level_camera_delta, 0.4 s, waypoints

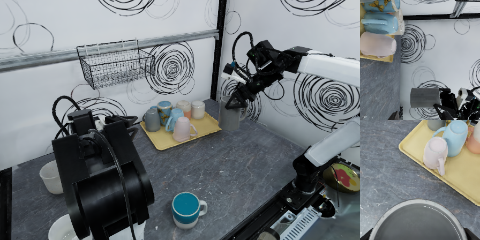R 188 349 674, -63 74 24, 39 3 92, 78. L -153 374 563, 51 12 85, 9 -99 9, 39. Camera 615, 0 54 84, 100 0 0

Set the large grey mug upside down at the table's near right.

R610520480509509509459 L518494498506502493501
